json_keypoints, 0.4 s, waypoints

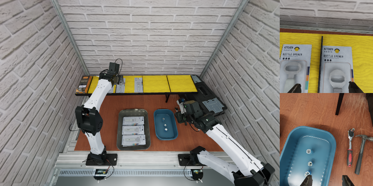R 248 -208 197, 61 16 -78, 27 -96 1, 42. L 501 236 264, 69 5 -72, 7 -100 -1, 59. Camera -124 61 886, 63 -1 -78, 0 -100 1
{"right": {"points": [174.8, -227.8, 289.9, 239.4, -178.4, 196.3, 256.0, -238.4, 196.8]}, "left": {"points": [418.6, 229.0, 351.1, 504.0, 196.2, 264.0, 498.4, 275.0, 264.6]}}

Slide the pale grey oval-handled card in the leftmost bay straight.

{"right": {"points": [174.7, -228.0, 290.0, 239.5, -178.5, 196.6, 256.1, -238.7, 197.0]}, "left": {"points": [409.3, 276.5, 353.8, 490.0, 242.0, 262.9, 484.9, 320.7, 262.7]}}
